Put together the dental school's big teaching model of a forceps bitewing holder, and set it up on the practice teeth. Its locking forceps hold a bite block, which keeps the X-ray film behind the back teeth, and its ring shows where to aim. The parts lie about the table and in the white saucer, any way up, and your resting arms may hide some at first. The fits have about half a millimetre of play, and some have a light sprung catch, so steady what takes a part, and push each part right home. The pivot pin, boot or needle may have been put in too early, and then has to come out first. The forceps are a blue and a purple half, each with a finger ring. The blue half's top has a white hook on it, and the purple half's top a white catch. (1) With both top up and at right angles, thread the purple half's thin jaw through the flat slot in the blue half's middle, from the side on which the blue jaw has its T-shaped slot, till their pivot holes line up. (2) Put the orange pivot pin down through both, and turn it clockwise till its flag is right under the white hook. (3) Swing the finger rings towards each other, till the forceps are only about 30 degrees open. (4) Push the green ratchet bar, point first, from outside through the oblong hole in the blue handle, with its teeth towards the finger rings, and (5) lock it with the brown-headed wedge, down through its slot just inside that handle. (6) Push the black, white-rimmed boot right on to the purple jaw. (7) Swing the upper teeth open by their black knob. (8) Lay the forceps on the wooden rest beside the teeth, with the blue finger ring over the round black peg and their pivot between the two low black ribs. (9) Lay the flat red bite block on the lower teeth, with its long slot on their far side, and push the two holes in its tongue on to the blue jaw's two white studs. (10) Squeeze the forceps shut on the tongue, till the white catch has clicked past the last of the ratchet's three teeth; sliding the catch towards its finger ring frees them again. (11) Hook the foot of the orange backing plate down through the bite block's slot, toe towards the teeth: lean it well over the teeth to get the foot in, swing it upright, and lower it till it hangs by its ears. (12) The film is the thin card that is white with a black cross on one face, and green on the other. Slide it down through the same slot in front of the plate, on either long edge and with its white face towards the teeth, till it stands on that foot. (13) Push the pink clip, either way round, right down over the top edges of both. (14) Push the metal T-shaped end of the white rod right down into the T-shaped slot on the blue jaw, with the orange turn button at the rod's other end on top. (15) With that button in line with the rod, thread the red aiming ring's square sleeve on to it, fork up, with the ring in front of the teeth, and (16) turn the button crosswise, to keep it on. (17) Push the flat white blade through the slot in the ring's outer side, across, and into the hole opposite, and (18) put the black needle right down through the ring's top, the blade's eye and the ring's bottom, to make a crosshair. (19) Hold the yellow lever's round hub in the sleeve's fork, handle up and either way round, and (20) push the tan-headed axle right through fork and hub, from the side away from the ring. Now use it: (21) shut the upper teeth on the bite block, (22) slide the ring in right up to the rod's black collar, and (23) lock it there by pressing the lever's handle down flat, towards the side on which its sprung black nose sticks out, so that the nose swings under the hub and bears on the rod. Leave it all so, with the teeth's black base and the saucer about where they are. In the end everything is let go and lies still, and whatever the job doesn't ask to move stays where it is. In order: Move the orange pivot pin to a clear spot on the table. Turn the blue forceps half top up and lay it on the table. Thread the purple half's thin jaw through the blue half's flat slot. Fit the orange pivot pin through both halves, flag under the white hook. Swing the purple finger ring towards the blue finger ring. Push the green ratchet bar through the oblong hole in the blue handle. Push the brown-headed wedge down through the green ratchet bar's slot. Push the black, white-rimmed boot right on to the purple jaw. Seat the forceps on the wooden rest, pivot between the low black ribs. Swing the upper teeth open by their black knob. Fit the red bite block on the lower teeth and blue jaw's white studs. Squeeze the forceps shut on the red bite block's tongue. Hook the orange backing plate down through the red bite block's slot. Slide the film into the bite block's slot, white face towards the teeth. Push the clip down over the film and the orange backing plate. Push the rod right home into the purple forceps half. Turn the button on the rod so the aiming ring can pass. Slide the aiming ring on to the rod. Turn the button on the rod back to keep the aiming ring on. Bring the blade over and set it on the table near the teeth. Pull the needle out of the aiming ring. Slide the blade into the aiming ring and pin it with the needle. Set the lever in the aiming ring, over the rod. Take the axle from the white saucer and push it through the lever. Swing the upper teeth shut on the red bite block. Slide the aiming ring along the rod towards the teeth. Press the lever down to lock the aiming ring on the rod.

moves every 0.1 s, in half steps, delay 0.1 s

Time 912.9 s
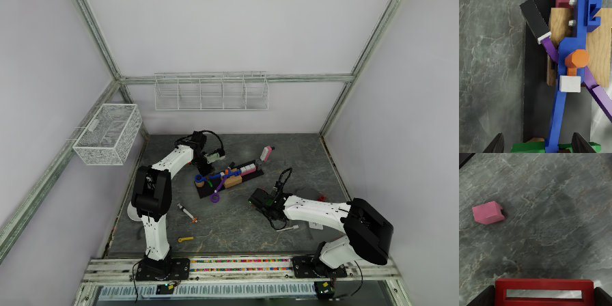C551 R552704337515586549594504465084 L476691381535591521540506408059

R464460546501464506490 L565492480502490478500
R458460551503462507490 L548488488504492483500
R452460557503460509490 L530482498504494486500
R448464559505458508490 L516478508506496490500
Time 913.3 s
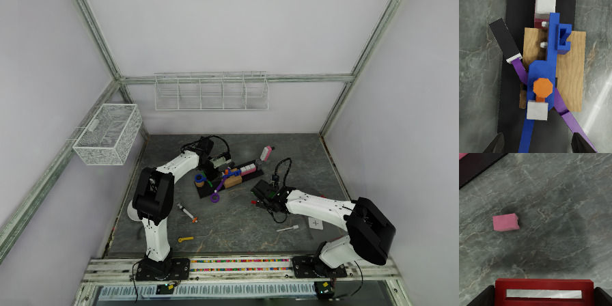C551 R550700343508587549598501480084 L483693378540589521543502410059

R448466559505456508490 L507480507505496492500
R443466570505456508490 L507482504506498494500
R442462584503456509490 L505482503506498494500
R443464582505462510490 L503484502505500496500
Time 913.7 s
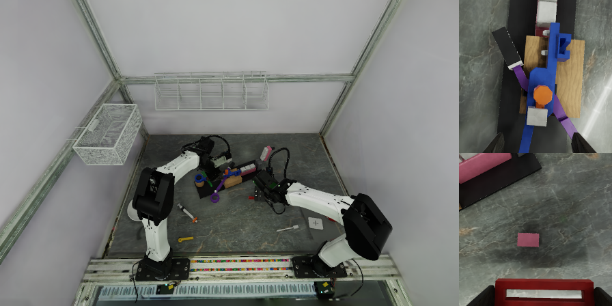C551 R547698353501588547600500498084 L484692378541588523544502410059

R443464582507460512490 L503490502
R441466581506460509490
R441466585506460509490
R438468589508464510490
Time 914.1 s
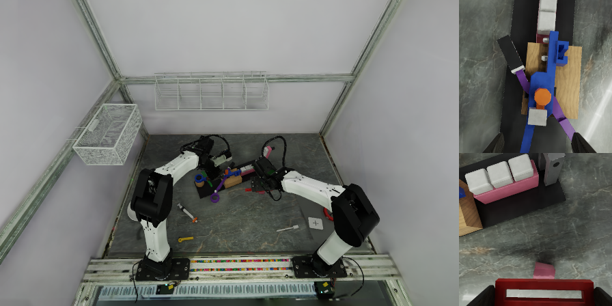C551 R542696366493589546599501514084 L484691378542587524544503410059

R441470588508466510490
R442472586507468512490
R441474588505470510490
R442478586506472509490
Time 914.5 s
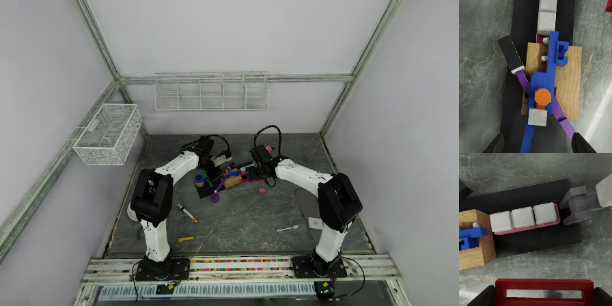C551 R536695380486588545596502526084 L484691378542587524544503410059

R442482584505472508490
R443488578505476508490
R446492570506480509490
R451492559506486509490
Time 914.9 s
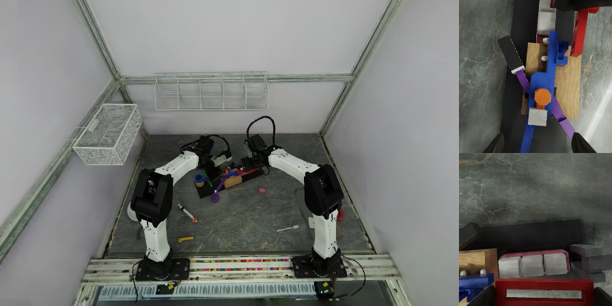C551 R530696393482588544594501535084 L484691378542587524544503410059

R455492547505488510490
R459486542505490510490
R469492530505492510490
R475496520506494509490
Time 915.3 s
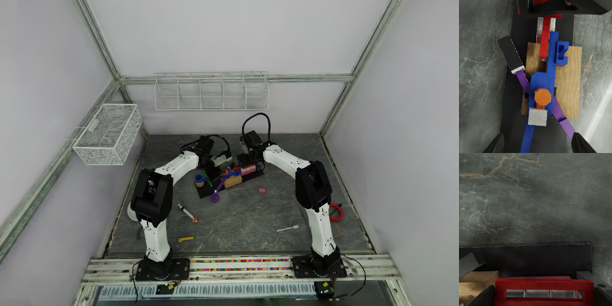C551 R527698400480588543592501539084 L484691378542587524544503410059

R478500512508496510490
R478500512508496510490
R479504510507496512490
R480504509505496510490
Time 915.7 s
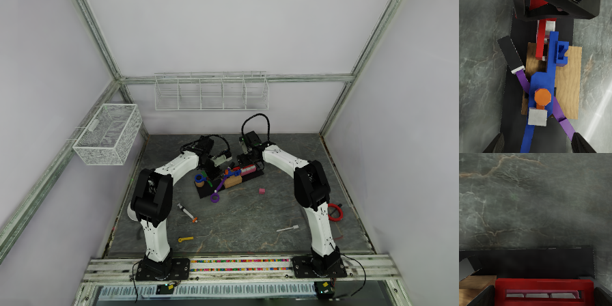C551 R527700400480588543592501539084 L484691378542587524544503410059

R481508507503498509490
R482504505505498508490
R482502505505498508490
R482498505505498508490
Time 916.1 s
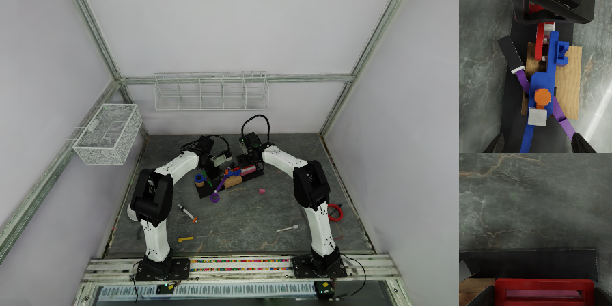C551 R527701400480588544592502539084 L484691378542587524544503410059

R482496505503498509490
R481494504503496509490
R482494505503498507490
R486494503503498507490
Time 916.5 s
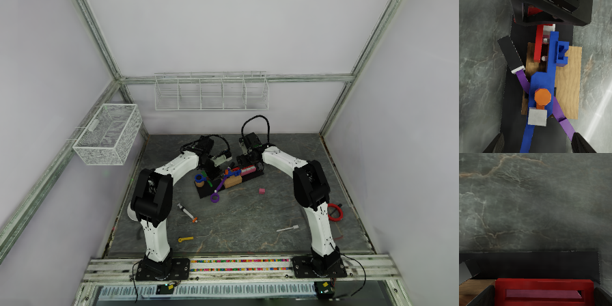C551 R526701400478587544592503540084 L484691378542587524544503410059

R491494503
R495496504
R496496502
hold
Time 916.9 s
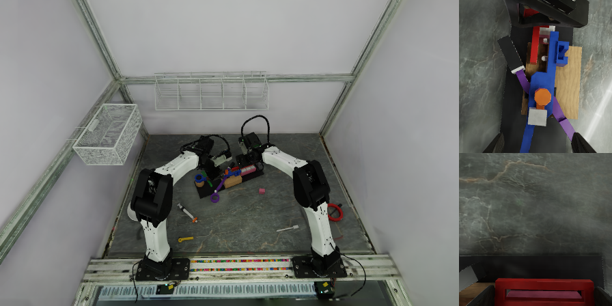C551 R525701401476586545591504541084 L484691378542587524544503410059

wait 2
R502504497501500498490
R502508494
R503508492
R502502497
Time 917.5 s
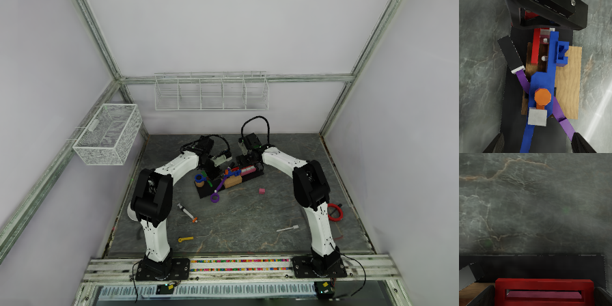C551 R525702400476586545591504541084 L484691378542587524544503410059

R502498497
R503498495
R503498495
R503498495
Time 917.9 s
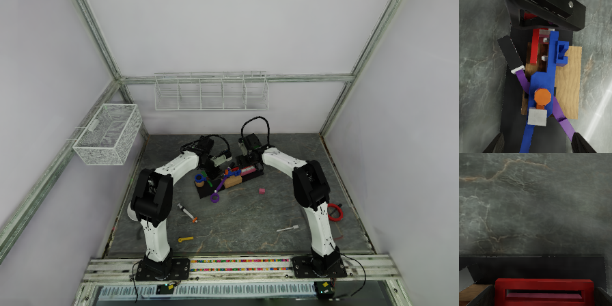C551 R525702401476586545591504541084 L484691378542587524544503410059

R503498495
R503498495
R503498495
R502498494
R502498494
R502498494
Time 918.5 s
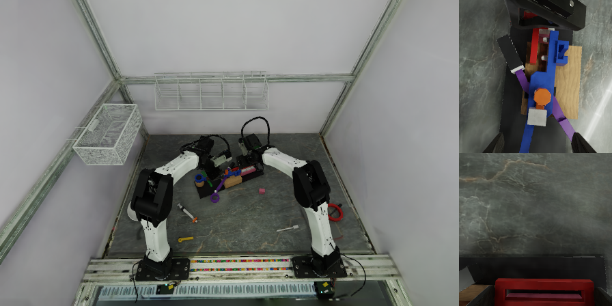C551 R525702401476586546591504541084 L484691378542587524544503410059

R502498494
R502498494
R503498492
R504498491
R506498487
R507498485
R505498492
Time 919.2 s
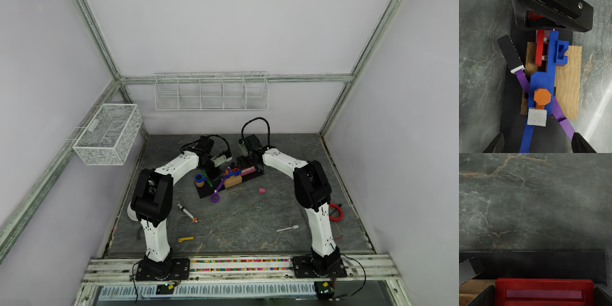C551 R526702398476586545591504541084 L484691378542587524544503410059

hold
R498498503
R498498503
R498498503
R498498503
R498498503
R498498503
R498498503
R498498503
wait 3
R499498502501498498514
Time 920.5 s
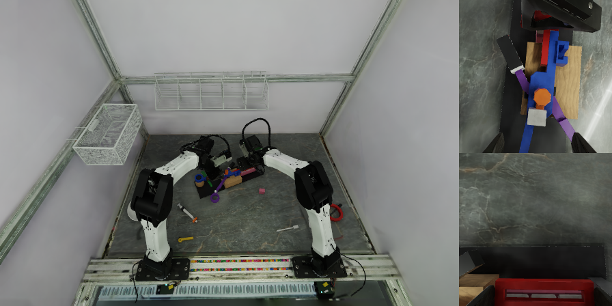C551 R526702398476586544591504540084 L484691378542587524544503410059

R499498502501498498510
R499498502501500498508
hold
R502498504
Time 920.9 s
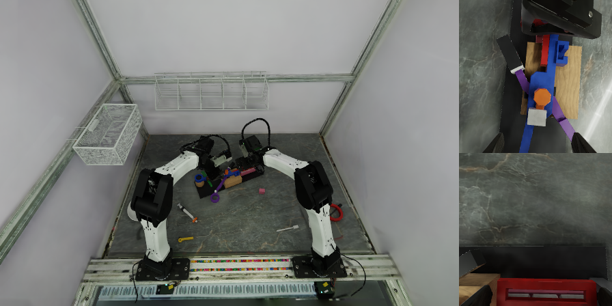C551 R526702397476586544591504541092 L484691378542587524544503410059

R502498504
R509472489
R515446476
R513448475
R509454482
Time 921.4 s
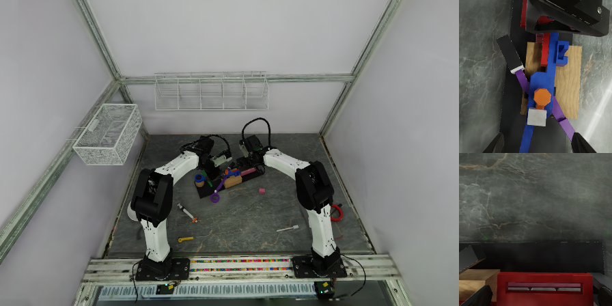C551 R527698396477587544591503541092 L484691378542587524544503410059

R505478489
R504502491
R504506491
R504504493
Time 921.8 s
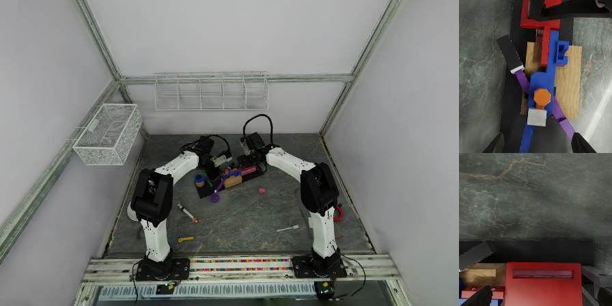C551 R527695395477586546591503541092 L484691378542587524544503410059

R504504493
R502500497
hold
R499494502
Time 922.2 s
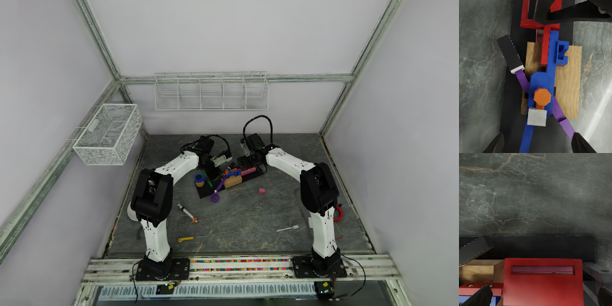C551 R528696394477587544591503541092 L484691378542587524544503410059

R499494502
R499494502
R499494502
R499494502
R499494502
R499494502
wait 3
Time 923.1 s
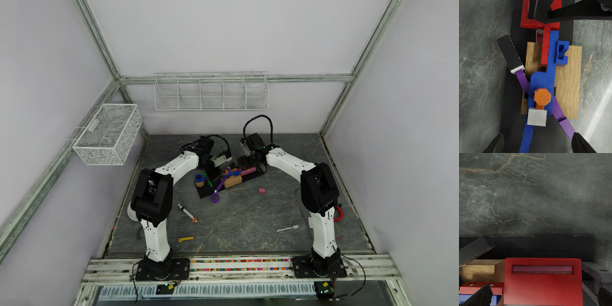C551 R528696394477587545591503541092 L484691378542587524544503410059

hold
R513482480
R525466457498498499500
R537456443497498498500
R539448439
R539456435495498497500
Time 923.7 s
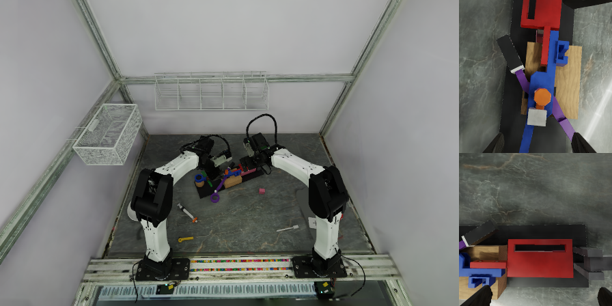C551 R532687388476586546591503541092 L484691378542587524544503410059

R542470434490500494500
R536476444492500495500 L489504491492494509529
R529478455495498497500 L481510481483490520529
R526480460 L475514472477486528515
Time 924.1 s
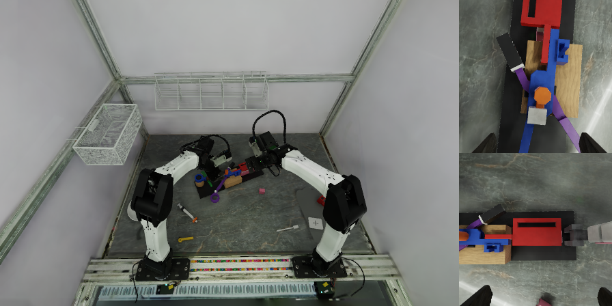C551 R537678379476586546591503541092 L483691378539589523545503411087

R523480465497498498500 L473518468476484530500
R519488474 L471518467477484525500
R514502483 L475512472477484528500
R509516489495500497500 L484506478478484531500
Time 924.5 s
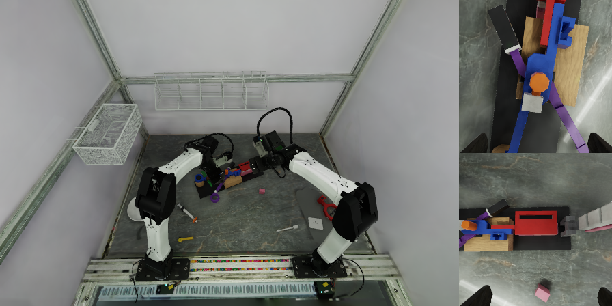C551 R539672376475585547591504541092 L482692375526595516550500414088

R506522494495500497500 L486504477478484531500
R505520496 L483506470476484530500
R504514498 L474508467476484530500
R503512499 L471508467476484530500
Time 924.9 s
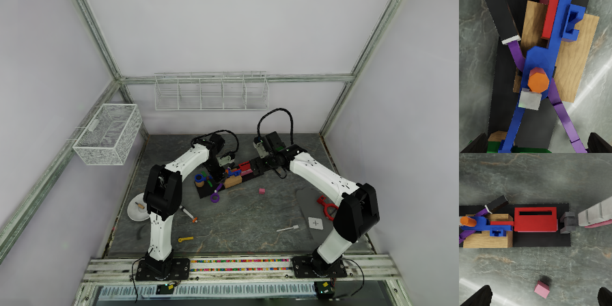C551 R539674375476585546591503541092 L483691375515598510554500416088

R503512499 L480506475482486524500
R502508501 L489506484484490521500
R500506500 L497504491488492516500
R499504502 L498504496490492515500
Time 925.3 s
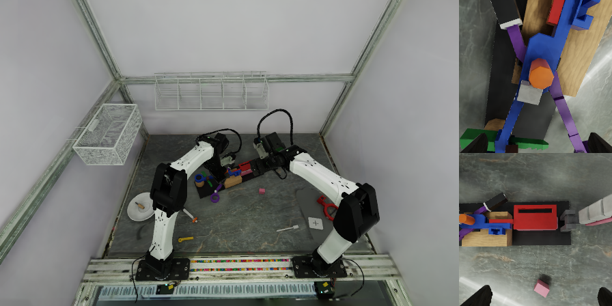C551 R540675374477586546591503541092 L484691374504600504558501419088

R499504502 L495504492491494513500
L493502488492494509500
R499504502 L490502486493496507500
L489502488494496506500
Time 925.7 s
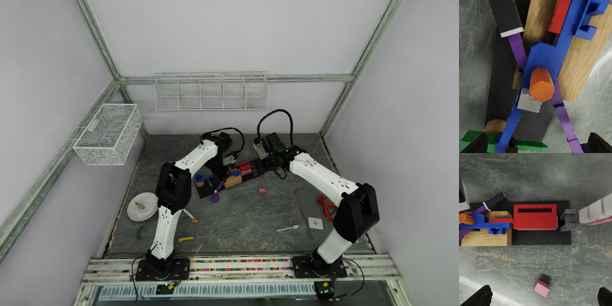C551 R540675374477586545591503541092 L485691375501600502559501419088

L492502490495496504500
L493502493495496504500
L494502494
L495502497
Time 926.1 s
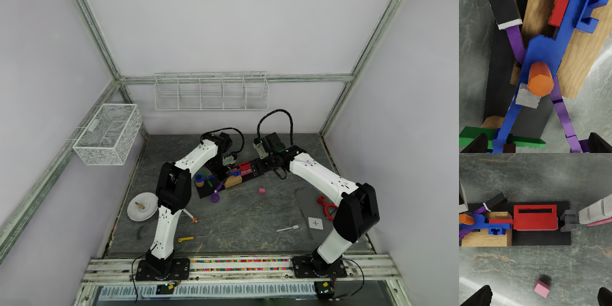C551 R540675374476586546591503541092 L484691374500600500560500420088

L497502498
hold
hold
hold
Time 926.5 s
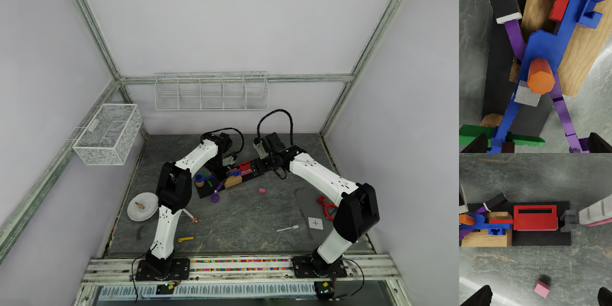C551 R540675375476586546591503541092 L484691373499600499561500420088

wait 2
L502512504503500499500
L503522507
L503530507504502498500
L502528504
L502528501
L502524501
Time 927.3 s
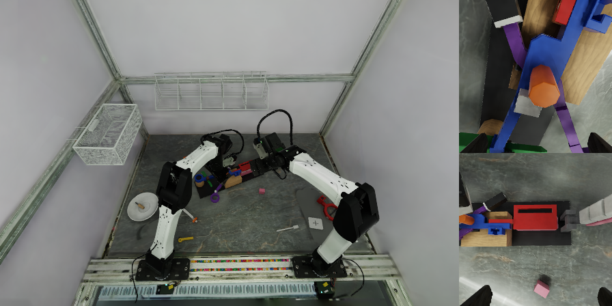C551 R540675375477586546591503541092 L484694374499600500561501420088

L499526497500502500500
L499522497
L498522496
L497524493499502502500
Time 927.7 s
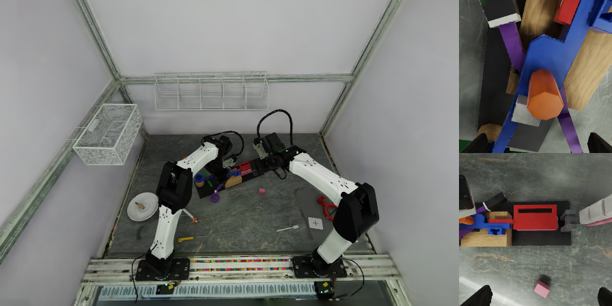C551 R540675375477586546591503541092 L484696374499600501561501420088

L497522493
L499514497
L499512497
L499512497
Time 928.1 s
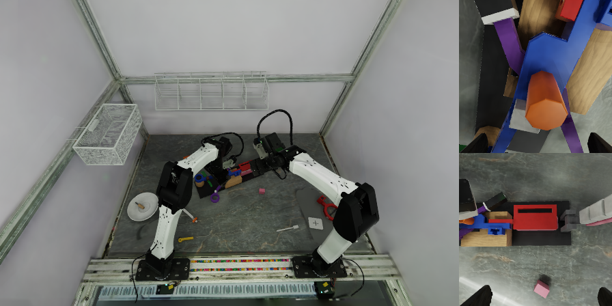C551 R540675375477586546591503541092 L484697374499600500561501420088

L500510496
L500510496
L500510496
L499506497
hold
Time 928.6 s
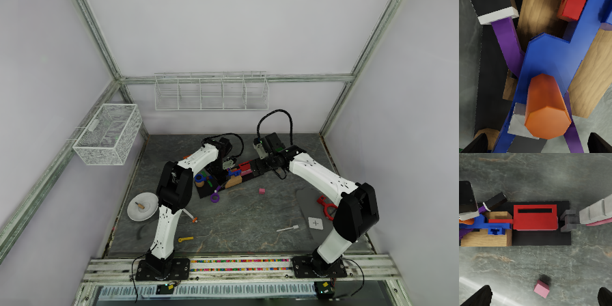C551 R540675375477586546591503541092 L483699373499600500561501420088

hold
hold
L496500502498506499500
L492500505498510499500
L490500505498512499491
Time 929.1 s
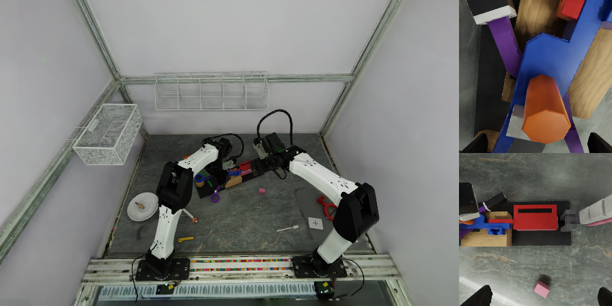C551 R540675375477586546591503541092 L484699373499600500559501419088

L488498507500510500491
L488496507500510500490
L487496509500510500495
L486496510500510500493
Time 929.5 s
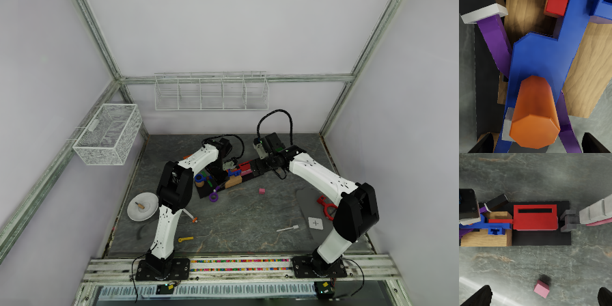C551 R540675375477586546591503541092 L483699374499600500553501415075

L486496510500510500495
L486496510500510500492
L486494510500510500495
L486494510500510500493
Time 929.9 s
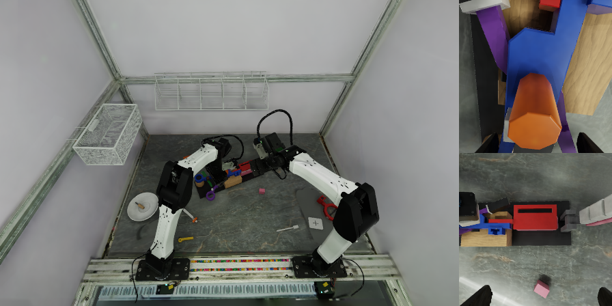C551 R540675375477586546591503541092 L482700374498600500548501412066

L488494511500510500495
L488492511500510500492
L488492511501508498495
L488490511501508498493
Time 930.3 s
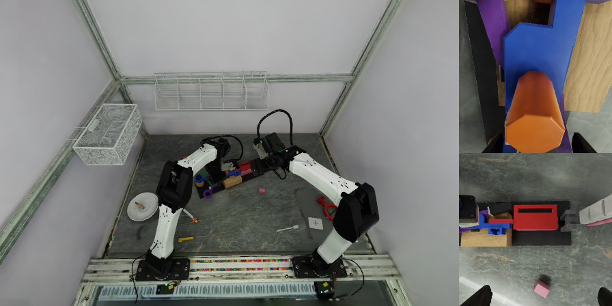C551 R540675375477586546591503541092 L482700375498600500543501410057

L490490512501510498495
L490490512501508498492
L491490513501508498494
L492490512501504498492
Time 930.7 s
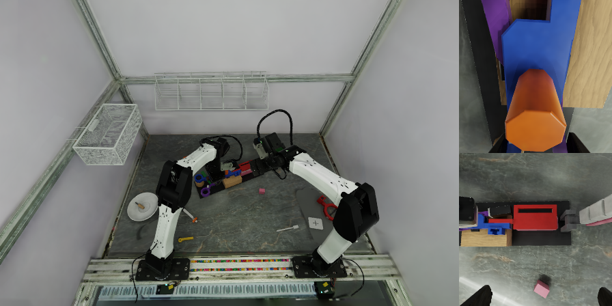C551 R540675375477586546591503541092 L481700376498600500538501408048

L495490508501502498495
L496488507501500498489
L496488507501498498491
L498490503499498497495
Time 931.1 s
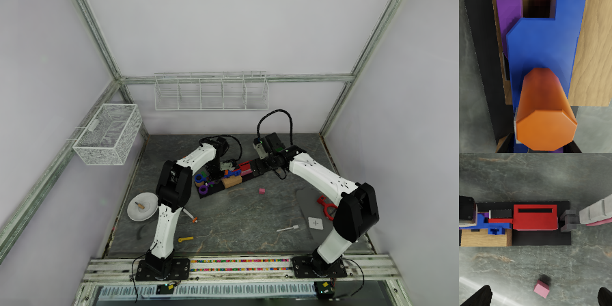C551 R540675375477586546591503541092 L480700377498600501537502407037

L500492500
L500492500
L500494500
L500494500501498498490
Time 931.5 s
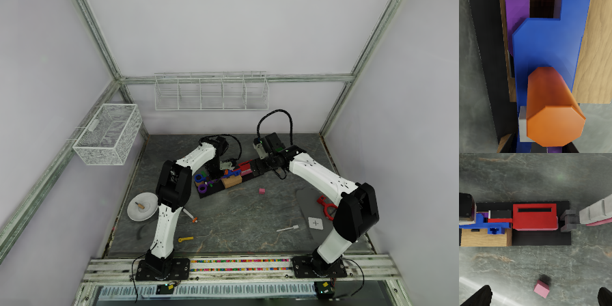C551 R540675375477586546591503541092 L480699377498600500537501407037

L500496500500498500490
L500496500500500500491
L501496498500500500492
L501498498500500500492
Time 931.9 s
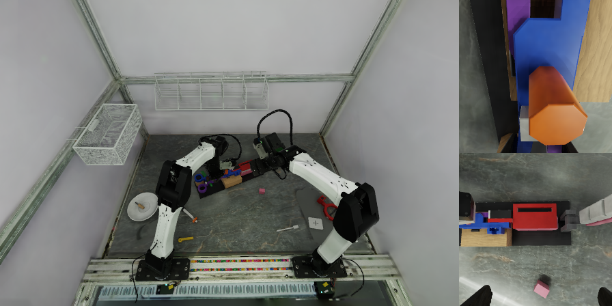C551 R540675375477586546591503541092 L480699377498600500537501407036

hold
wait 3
L500498500500500500514
L500498500500500500512
L500498500500500500508
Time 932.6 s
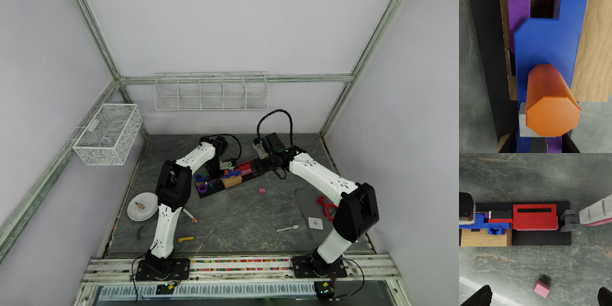C551 R540675375477586546591503541092 L480699377498600499537500407047

hold
hold
L502500504
L498488496499500502500
L494478487496500502500
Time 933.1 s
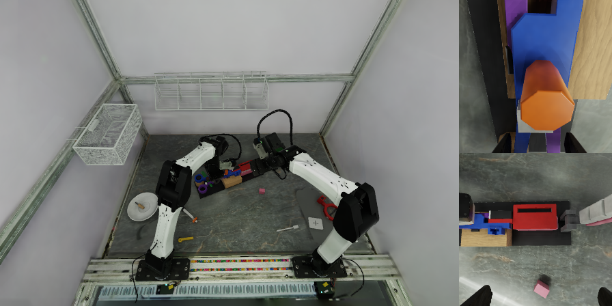C551 R540675375477586546591503541092 L480699377498600499537500407047

L497460493499500502500
L502448504503500499500
L503454507
L500472500
